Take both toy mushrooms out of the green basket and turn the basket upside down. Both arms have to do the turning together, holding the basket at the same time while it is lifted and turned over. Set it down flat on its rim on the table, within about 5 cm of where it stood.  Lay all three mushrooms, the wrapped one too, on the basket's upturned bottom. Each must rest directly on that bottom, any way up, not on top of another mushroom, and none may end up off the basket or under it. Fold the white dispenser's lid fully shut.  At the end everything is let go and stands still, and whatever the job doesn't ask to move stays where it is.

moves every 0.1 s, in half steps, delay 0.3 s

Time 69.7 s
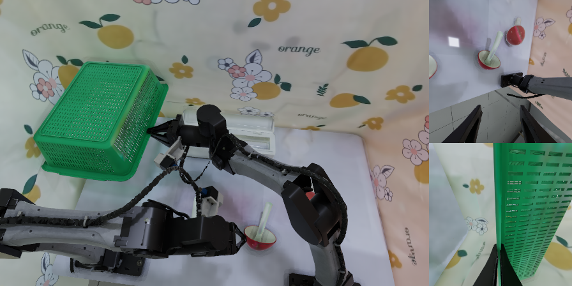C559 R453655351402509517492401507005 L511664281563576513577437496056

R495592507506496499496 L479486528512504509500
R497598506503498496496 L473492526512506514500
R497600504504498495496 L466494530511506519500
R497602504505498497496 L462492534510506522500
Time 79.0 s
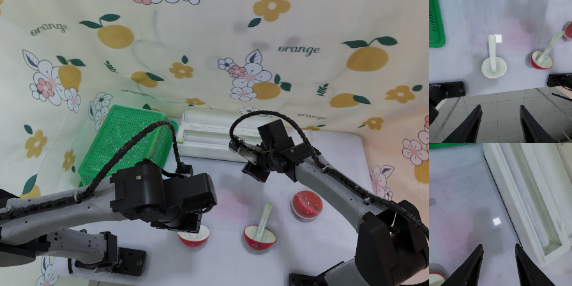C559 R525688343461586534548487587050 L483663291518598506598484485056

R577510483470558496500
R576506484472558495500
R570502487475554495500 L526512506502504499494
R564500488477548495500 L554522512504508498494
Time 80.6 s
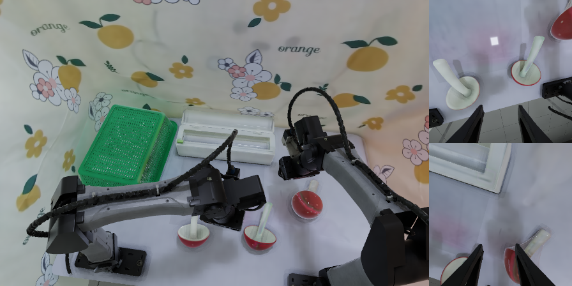C559 R558692337485597519598511518050 L511678297519598507594483471051

R555506488480540493500 L603520526508520486500
R562510484477546492500 L576512518508514489500
R568512483475550491500 L550500512506510490500
R554510487477538492500 L528492505504506491500
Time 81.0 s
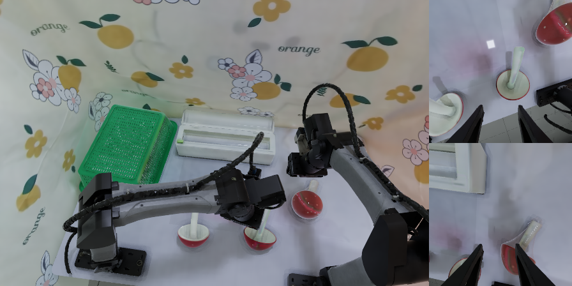C559 R564690337489598518599511500050 L524684300523597508591481463051

R551510486479536491500 L524490507504506491500
R550510482477534492500 L523490505502504492500
R552510483477536492500 L521490505503504494500
R542508486482528492500 L518492504503504494500
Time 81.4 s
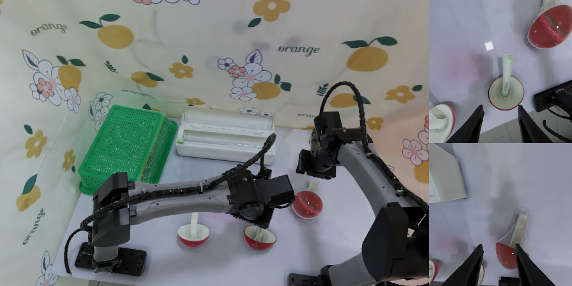C559 R571691337492599513598510481050 L529686301525597508589481459051

R537508484482524492500 L514496504
R533508485483522493500 L506504503
R535508485483522493500 L503504501
R537508484482522492500
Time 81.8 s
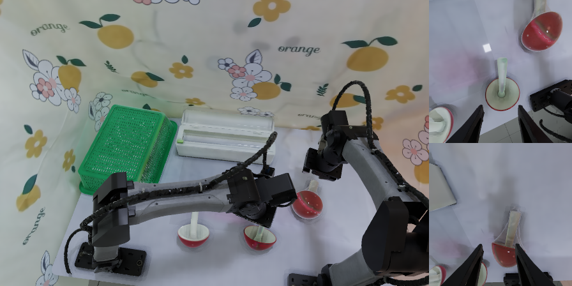C559 R576691336495599509594508466050 L531684302528596509588478457051

R535508485482522492500
R535506485482522492500
R531508486485516492500
R526508486485512494500
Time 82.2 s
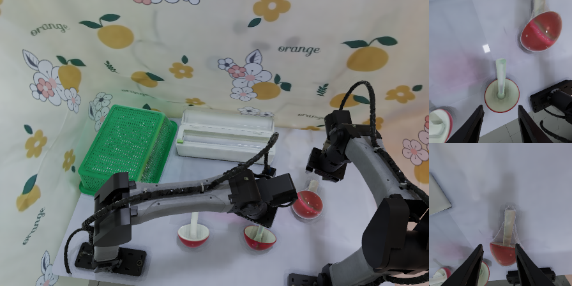C559 R578692335495600507591507459050 L532685302528596509587478457051

R520508487487508493500
R518508488487506493500
R517508489487506493500
R517506489487504493500
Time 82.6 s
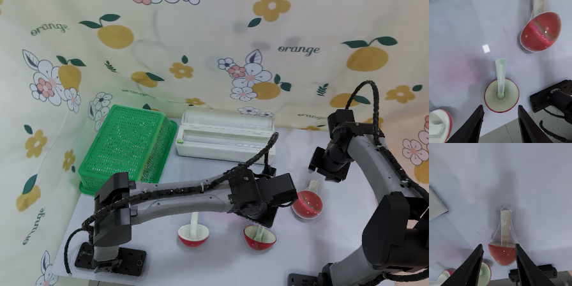C559 R581692335496600505588506453050 L532684302528595509587478457051

R515506490490504494500
R511502492494502497500
R506500494
hold
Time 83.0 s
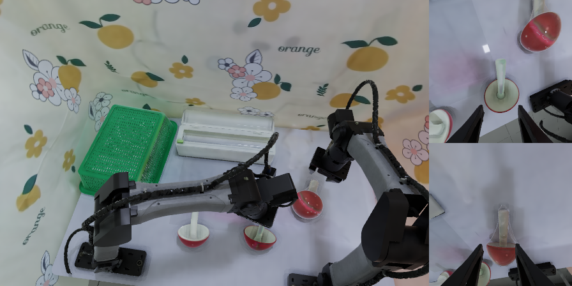C559 R582692335498600502587503451050 L532684302528595509587478457051

hold
hold
hold
R498528501 L507526505
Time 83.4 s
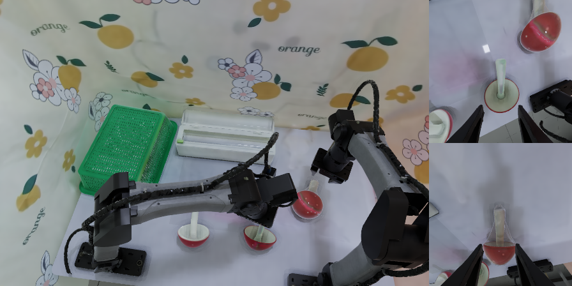C559 R583692334499600499587501450050 L532684302528595509587478457051

R499556498500502500500 L517552511
R499578498 L524572514498498501500
R499582498 L520582512
R500568504 L516574512
R501542511507502501500 L510548510
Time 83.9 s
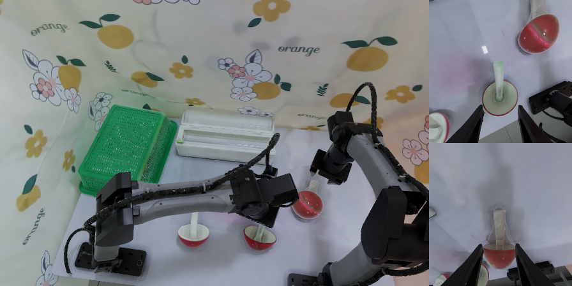C559 R583696333499600498587500450050 L534687303529595509587477457051

R500534509507502501500 L509538509
R500532509506502499500 L506536506
R498536501 L503542505
R499536498 L498544505
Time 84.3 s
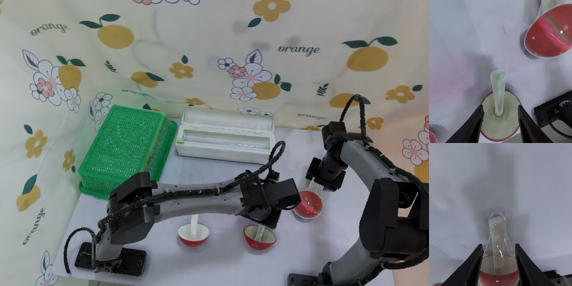C559 R583705332499600497586500450050 L537695304528595509588478457051

R499532498 L497542506
R499530498 L497538506
R498528496 L497538504499500503500
R498528496 L496538502
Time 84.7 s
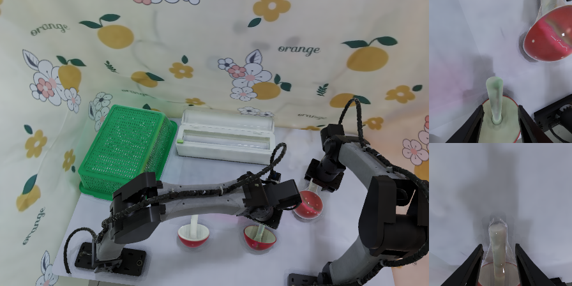C559 R583709333499600498586500449050 L539698305529595510588477457051

R498522496 L494534501
R498516496 L492526502
R498512496500500500460 L491522500498500505460
R499512494500500500460 L489522501498500505460
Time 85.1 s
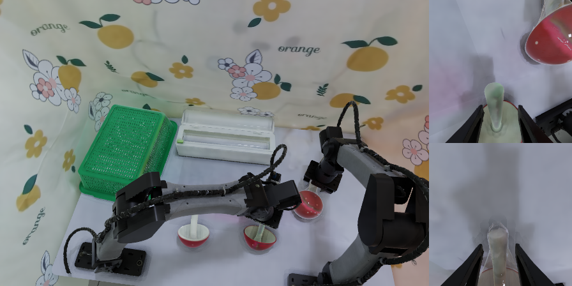C559 R583712333499600499586500449050 L540701305530595510588477458051

R499512494500500500469 L489522501498500505468
R498512492500500500478 L489520501498500505483
R498512492500500500478 L489520501498500505483
R498512492498500501478 L491518500498500505483
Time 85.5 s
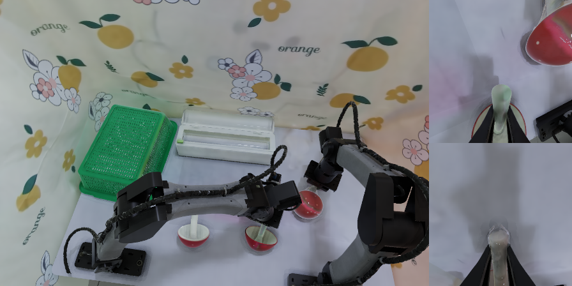C559 R583712334499600499586500449023 L540702305530595510588477458018

R498512492 L491518500
R498510492 L490516499
R498510492 L492516498
R499510494 L491514496
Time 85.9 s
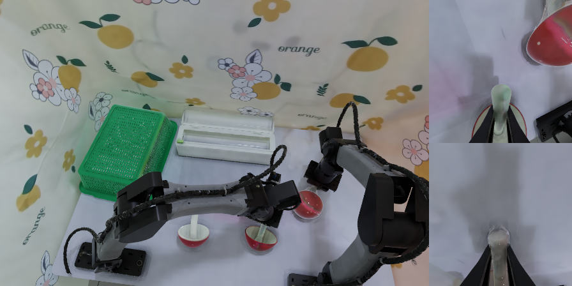C559 R583712334499600500586501449023 L540702306530595510588477458018

R497510495 L493510495
R499510494 L492510493
R498510492 L492508493
R499510494 L492508493
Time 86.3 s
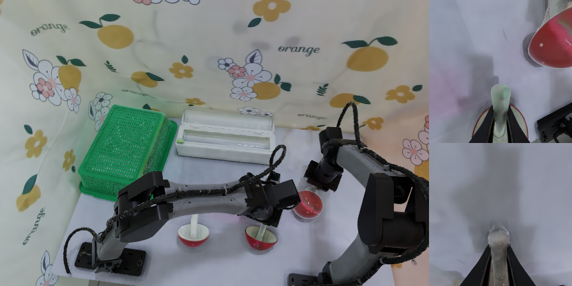C559 R583712334499600500586501449023 L540703306530595510588477458018

R497462495 L490462494
R499416494 L489416497
R492372489498494501490 L465388515499490503490
R485340490503486501490 L451364536502478495490
R478366476503476501490 L430380552502468492490
R470410457496466500490 L425388559503462489490
R462448448491460500490 L426408556505460488490
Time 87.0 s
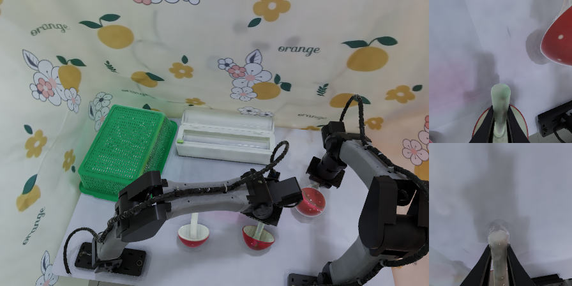C559 R583706334499600498586500449023 L537700306524597509589481458018

R470466462493468499490 L448430535503470489490
R475468470498468501490 L450438534505470488490
R474470473500464500490 L449434539506468485490
R470470471501460502490 L438428550506464485490
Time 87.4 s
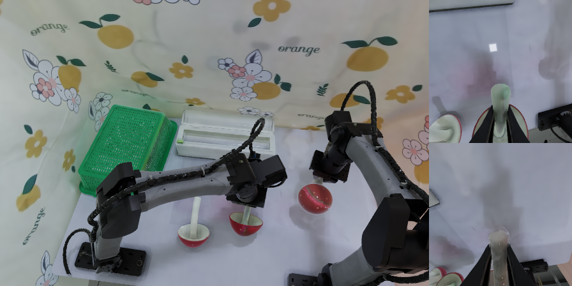C559 R580691331499600499591500460023 L524690316520597512595484474018

R474476473501468502490 L458426544507470483490
R475478470501466502490 L458428544508470485490
R472478470501464502490 L449434541508470486490
R466478466501460502490 L436434546507466487490
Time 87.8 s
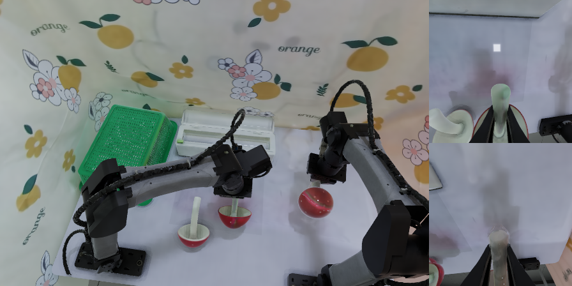C559 R577688329499600499596500473023 L515688322517598514598485488018

R474478473501468502490 L450436538508470486490
R474478473501468502490 L451432540508470486490
R473478471500466500490 L447436540508470486490
R468478467500460500490 L434436547507466487490
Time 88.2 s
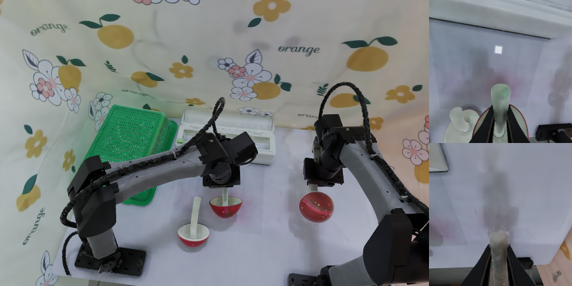C559 R573687326499600499599500487023 L506686329514597517599485501018

R475480470501468502490 L448438538509472488490
R478480471501468502490 L449436537509472488490
R477480469501466502490 L446438539509470488490
R470478466501460502490 L435438544509466488490
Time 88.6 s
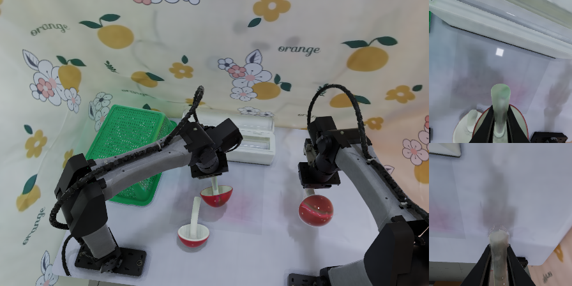C559 R569686323500600499600500501023 L497683336512597519598485515018

R476480472501468502490 L447440536509470488490
R478480471500466500490 L447440533510472490490
R475482470500464500490 L444440535510470490490
R469480464498460501490 L434436545510466490490
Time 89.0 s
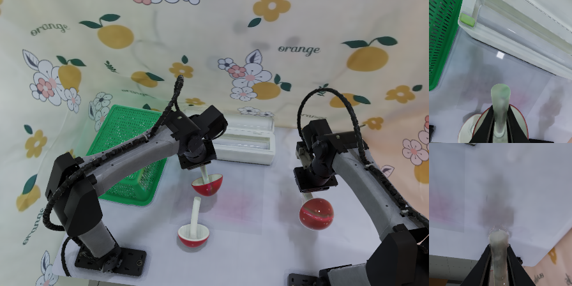C559 R566685320500600499599500515023 L488681343509597521595485529018

R479480470501468502490 L448436538512472489490
R479480470501468502490 L452432537515472490490
R478482469501466502490 L452426542517472489490
R471480463498460501490 L442420552517466489490
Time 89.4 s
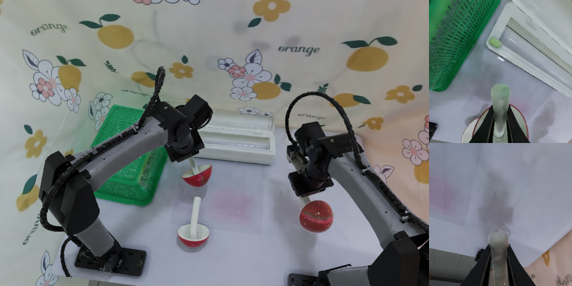C559 R562684318500600499595500530023 L478680348505598521590486542018

R479482470498468501490 L451424545517472489490
R479482470498468501490 L449430541515472490490
R478482469501466502490 L447436540514470492490
R472480465501462502490 L438434550514466492490
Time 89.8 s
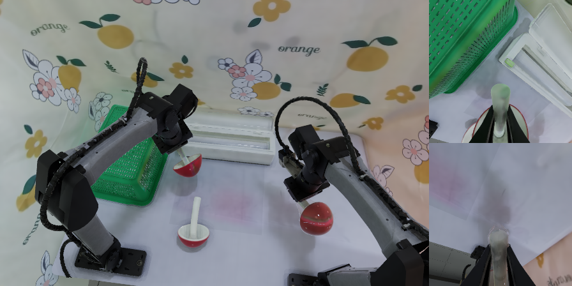C559 R559683315500600499591500542023 L470678353502598522585486552018

R479480470501470502490 L452440542514472492490
R482482471499468503490 L452446542512472493490
R479484470498466501490 L449450541511472494490
R474482464499460503490 L437444552511466496490
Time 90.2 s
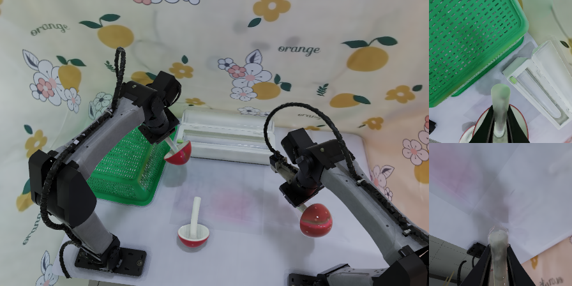C559 R555682312500600499583500556023 L459673361500597524575484564018

R478482469499468503490 L451446540513472495490
R481482469501468502490 L450446538513472495490
R480484468499466503490 L446446539511470496490
R474486464498462501490 L436442550511466496490
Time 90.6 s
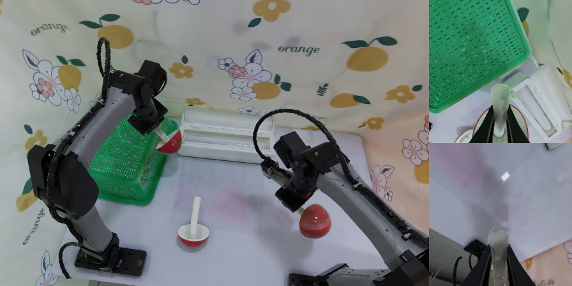C559 R552682310501600499574500567023 L450672368496597524565484574018

R483486468498470501490 L449448539512472498490
R483488468498470501490 L447448533512472498490
R483486468499466503490 L444448535511470499490
R476486465499460503490 L435442549512466498490
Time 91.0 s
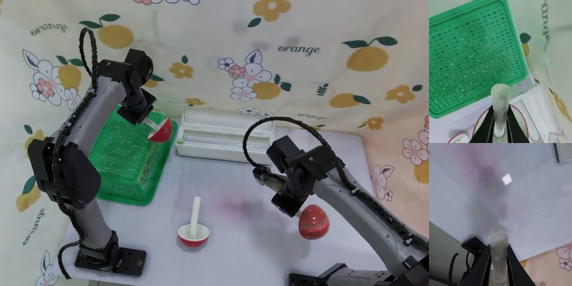C559 R548681307501600499564500577023 L441669375493597524555483582018

R484488470499468503490 L445448537512470498490
R480488468498466501490 L447468529511472499490
R478490464498464501490 L448482526509472500490
R475490463498462501490 L448486535512474500490
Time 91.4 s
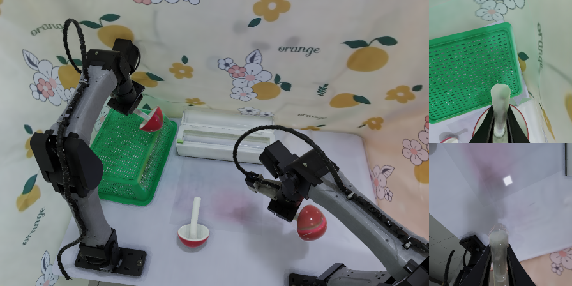C559 R544681304501600499552500585023 L432667382490597524543483588018

R475490463499458503490 L456508533513478500490
R475492463498456501490 L470524525516486500490
R478492464498458501490 L485526519518492499490
R473492462499454503490 L495496521520494498490
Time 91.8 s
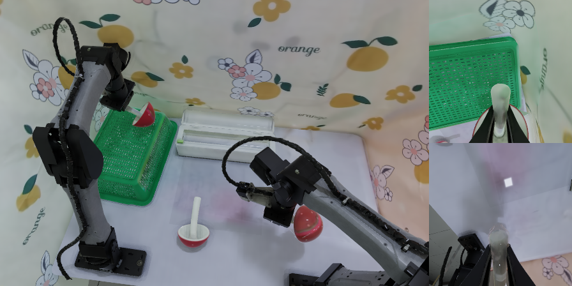C559 R540681301501600499538500592023 L424671386487597520533485593018

R469494460499450503490 L503470521521496497490
R463496457499444503490 L504466516517496498490
R461498457499442503490 L504466516517496498490
R460498460499442503490 L504466516517496498490
